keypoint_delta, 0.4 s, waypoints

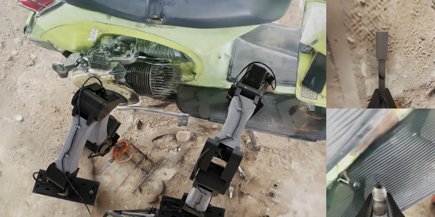R 271 1247 482, 23 94 26, 68 4 -73, 19. L -210 1539 443, 7 94 32, 65 -29 70, 9. Camera 1559, 0 94 35, 100 0 0

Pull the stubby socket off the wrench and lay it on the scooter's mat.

R505525508508501488483500516 L500500500494502494506497506
